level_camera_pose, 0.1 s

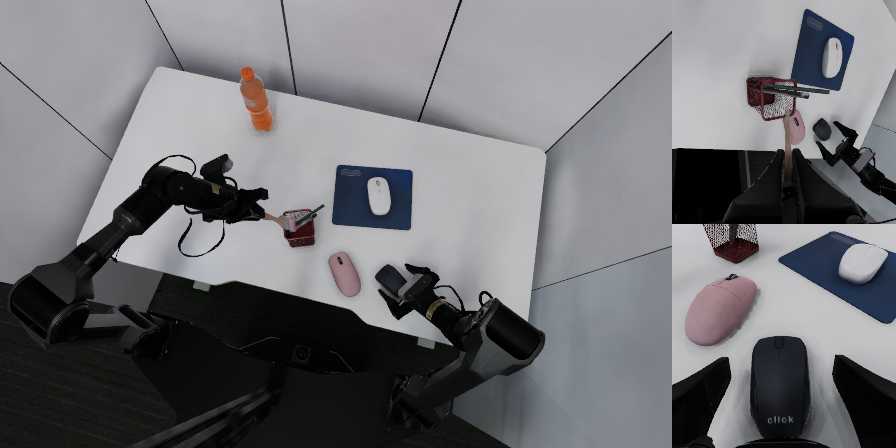R 153 1068 177, -56 57 60, 73 1 68, 89. L -168 860 288, 53 85 5, 84 -53 13, 5. Camera 1105, 0 96 29, 100 0 0
R538767294444557560573501568089 L458715322553585505584447513005

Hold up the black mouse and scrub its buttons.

R538771294445560559573500568090 L458715322553585505584447513000
